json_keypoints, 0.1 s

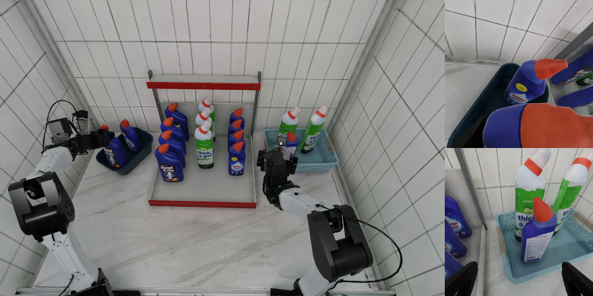R 466 -263 180, 91 -27 -30, -27 -96 3, 91. L 552 419 185, 81 -31 -50, -14 -93 35, 63. Camera -116 -57 900, 65 1 -76, 1 -100 0
{"right": {"points": [356.6, -230.6, 215.9, 481.5, -209.6, 177.9, 451.1, -316.3, 181.2]}, "left": {"points": [454.9, 455.4, 245.5, 546.2, 380.3, 199.5, 557.4, 456.8, 170.7]}}

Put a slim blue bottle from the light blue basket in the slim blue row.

{"right": {"points": [362.7, -241.1, 209.8, 486.3, -219.5, 167.4, 455.8, -327.3, 171.8]}, "left": {"points": [453.3, 454.4, 274.4, 550.4, 398.3, 226.9, 557.4, 437.4, 213.4]}}
